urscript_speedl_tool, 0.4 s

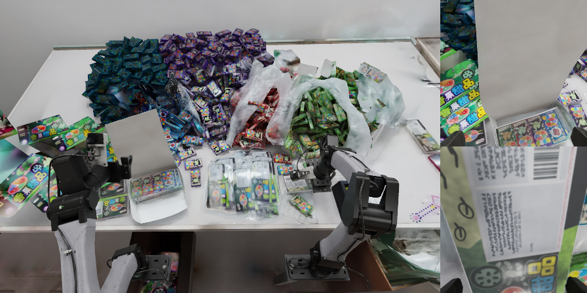R 364 884 415, 0 99 11, -5 -11 99, 92. L -346 611 369, 2 54 84, 100 0 -2, 92. Camera 917, -2 83 56, 100 3 0

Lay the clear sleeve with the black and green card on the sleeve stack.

speedl(in_tool([0.004, 0.001, 0.000, 0.00, 0.00, -0.01]), a=5) # right
rq_move(0) # right
speedl(in_tool([0.000, 0.000, 0.000, 0.00, 0.00, 0.00]), a=5) # left
rq_move(0) # left
